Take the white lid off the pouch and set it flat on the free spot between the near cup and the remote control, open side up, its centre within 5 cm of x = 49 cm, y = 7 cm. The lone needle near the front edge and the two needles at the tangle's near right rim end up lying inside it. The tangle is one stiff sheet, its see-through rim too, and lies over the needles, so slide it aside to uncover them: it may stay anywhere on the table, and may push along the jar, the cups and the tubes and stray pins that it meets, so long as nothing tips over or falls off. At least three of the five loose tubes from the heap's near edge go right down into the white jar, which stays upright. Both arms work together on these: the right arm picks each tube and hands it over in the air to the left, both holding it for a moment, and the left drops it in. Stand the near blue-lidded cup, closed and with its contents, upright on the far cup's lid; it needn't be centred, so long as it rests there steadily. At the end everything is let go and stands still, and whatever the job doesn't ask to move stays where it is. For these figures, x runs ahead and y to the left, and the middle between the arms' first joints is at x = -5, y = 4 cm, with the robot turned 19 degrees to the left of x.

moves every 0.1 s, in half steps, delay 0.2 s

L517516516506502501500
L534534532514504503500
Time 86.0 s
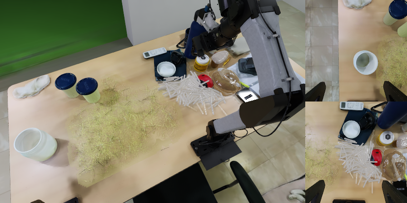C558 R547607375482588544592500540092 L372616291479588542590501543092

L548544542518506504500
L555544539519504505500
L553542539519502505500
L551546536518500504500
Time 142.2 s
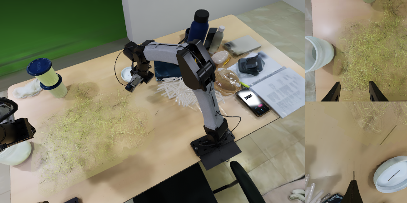C558 R483673387485598514421480557001 L392642298481590538591502541046

R449476578509510512500
R451478577507512512500
R459480573507512512500
R470480559506512510500
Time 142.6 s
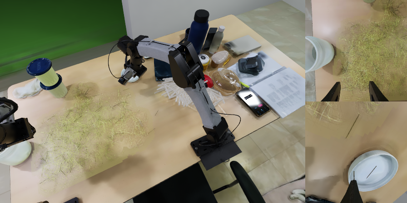C558 R474673398481596518423474558001 L392642298481590538591502541046

R479490546504510509500
R483496539504508507500
R488500536504508507500
R493496529503508507500
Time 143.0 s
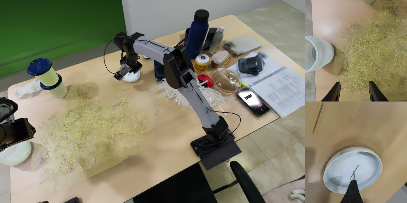C558 R468674405478595521425470559001 L392642298481590538591502541046

R501496523503508505500
R501494521503508505500
R502496519503508505500
R504502517503508505500
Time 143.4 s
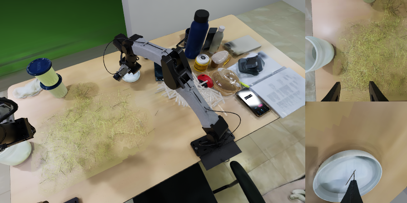C558 R466677406478595521425470559001 L392642298481590538591502541046

R507508516501508504500
R512512511500508502500
R509500512500508502500
R509494512500508502500
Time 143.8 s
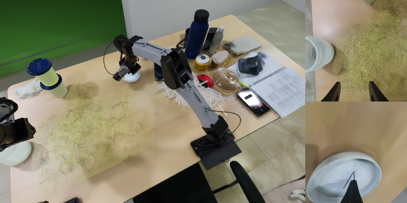C558 R466679407477595522425469559001 L392642298481590538591502541046

R509490514501506502500
R509490514501506502500
R509490514501506502500
R509490514501506502500
R507490512501506502500
R504490509
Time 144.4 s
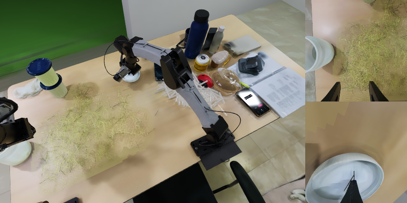C558 R466679407477595522426469559001 L392642298481590538591502541046

R499492504
R498492501
R498492501
R498492501
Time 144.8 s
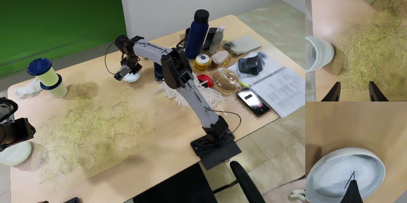C558 R467679408478595522427469561001 L392642298481590538591502541046

R498492500
R498492500
R498492500
R498492500
R498492500
R498492500
R498494500
R498494500
R500494500
R500494502
R500494502
R500494500
R498494500
R500494500500500502526
R500498500500500500526
R500500500500500500516
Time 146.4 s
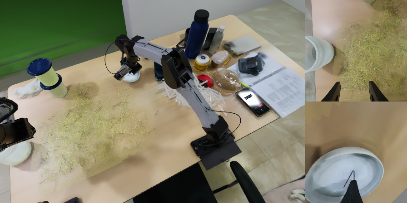C558 R467679409477595523428468561005 L392642298481590538591502541046

hold
hold
hold
R500474500
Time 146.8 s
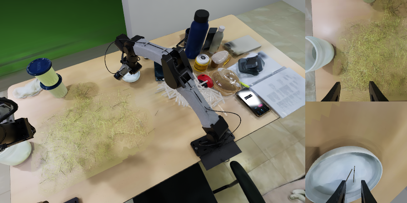C558 R467678409477595523428468561026 L392642298481590538591502541046

R500446500
R505428489500498500500
R507430479501498502500
R527462455497496497500
R539484437493494494500
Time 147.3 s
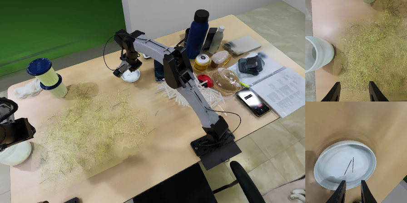C558 R468671408478595522427468561026 L392642298481590538591502541046

R540504427494492492500
R537514422492490490500
R535518420492490490500
R535516422494490492500
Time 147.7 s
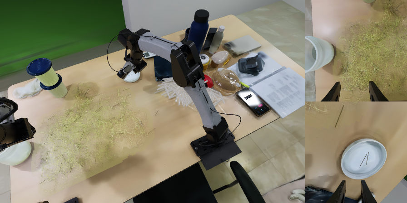C558 R475667401479596520427471562026 L392642298481590538591502541046

R536512424494490492500
R536510424494490490500
R534512426494490490500
R536514426494490490500
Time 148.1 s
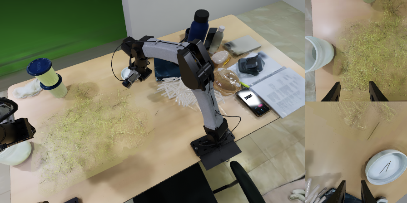C558 R483668386484598515423478560026 L392642298481590538591502541046

R538516427494490490500
R540516427494492492500
R538516427494492492500
R538516427492492490500
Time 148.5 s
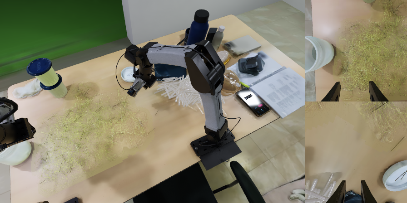C558 R489669374488599511420484557026 L392642298481590538591502541046

R538516427492492490500
R538518427492492490500
R526514449494496492500
R523518454495496495500
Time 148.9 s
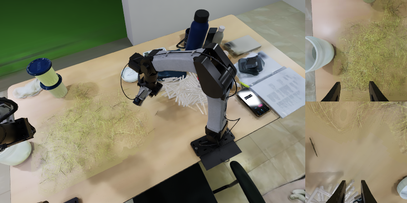C558 R496670363491599507417489554026 L392642298481590538591502541046

R523522456494496492500
R526522451494494492500
R514518466495496495500
R513518472495498495500
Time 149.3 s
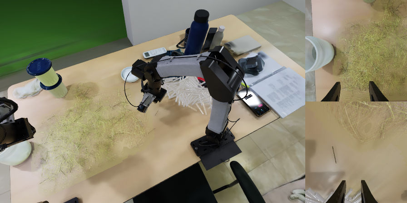C558 R500671357493600505415491553026 L392642298481590538591502541046

R507522477495498495500
R510524474495496495500
R508524475495496497500
R507520477495498497500
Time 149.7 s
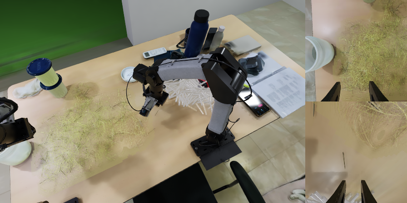C558 R503673352495600504415494552026 L392642298481590538591502541046

R505518479495498497500
R505518479495498497500
R505518479495496497500
R502516482
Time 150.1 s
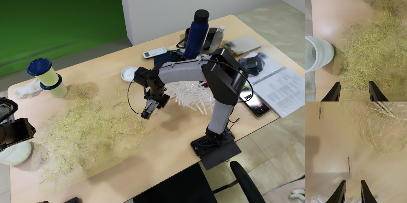C558 R504675350496600503414495551026 L392642298481590538591502541046

R499512485
R499510487
R499510487
R499510487
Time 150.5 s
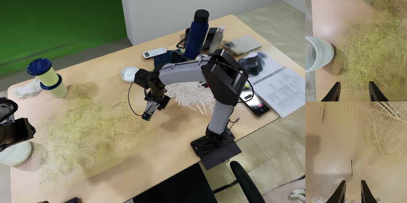C558 R505676349497600503414496551026 L392642298481590538591502541046

R498510489
R500508490
R500508492
R501508494
R500506498
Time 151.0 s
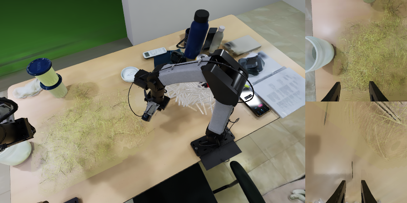C558 R505676348497600502413496550026 L392642298481590538591502541046

R502506499
R502506500
R502506500
R502504500
hold
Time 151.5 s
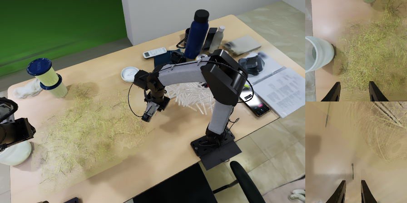C558 R505677348497600501413497550026 L392642298481590538591502541046

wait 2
R500508500
R500514500
R502516499
R503516497500498498500
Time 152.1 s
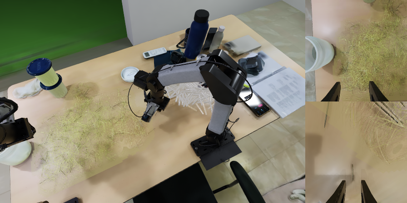C558 R505678348497600501413497550026 L392642298481590538591502541046

R502516499
R502516499
R502512499
R502506499
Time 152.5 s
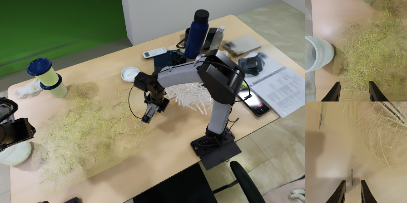C558 R505680348497600501413497550026 L392642298481590538591502541046

hold
hold
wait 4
R502500499500498500474
R502500499500498500474
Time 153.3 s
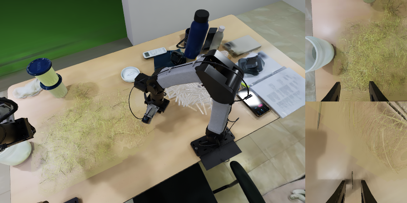C558 R505681348498600501413497550026 L392642298481590538591502541046

R505502497500498498493
hold
hold
hold
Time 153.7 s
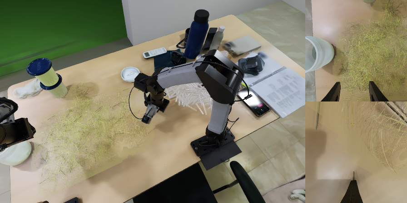C558 R505681348497600501413497549001 L392642298481590538591502541046

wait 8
R502472500
R502442500
R484428525503502505500
R447418562512504519500
R433432583515506522500
R442454591512508517500
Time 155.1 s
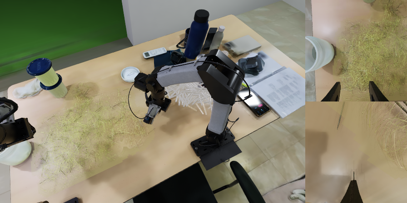C558 R506677347502600499413502549001 L392642298481590538591502541046

R448474593511510513500
R452484592510510511500
R450482593511510513500
R447478596511510513500
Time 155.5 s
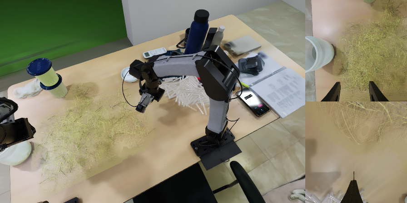C558 R498672358494600504414493551001 L392642298481590538591502541046

R446478600513510515500
R446478600513510515500
R448478601513510515500
R446478600513510515500
